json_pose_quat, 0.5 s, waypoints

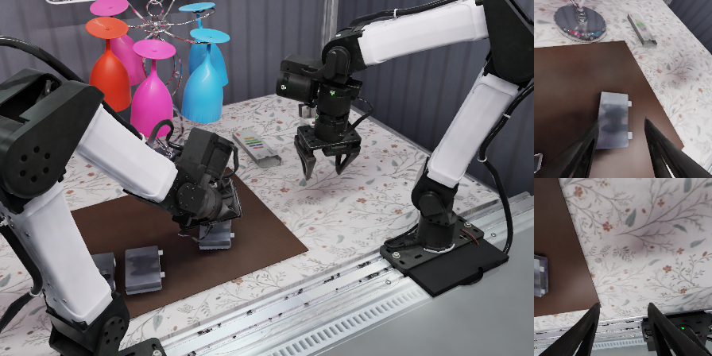R 184 -183 102, 16 -2 -99, -19 -98 -1, 60. L 214 26 71, 61 -47 -64, -41 -88 25, 58. Camera -498 322 621, 74 -42 -54, -49 -87 0
{"right": {"position": [0.184, -0.183, 0.102], "rotation": [0.004, 0.992, -0.094, 0.080], "gripper": 0.060}, "left": {"position": [0.214, 0.026, 0.071], "rotation": [0.200, 0.894, -0.145, 0.375], "gripper": 0.058}}

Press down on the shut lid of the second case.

{"right": {"position": [0.183, -0.185, 0.100], "rotation": [0.010, 0.993, -0.091, 0.077], "gripper": 0.059}, "left": {"position": [0.213, 0.041, 0.051], "rotation": [0.049, 0.959, -0.223, 0.169], "gripper": 0.040}}
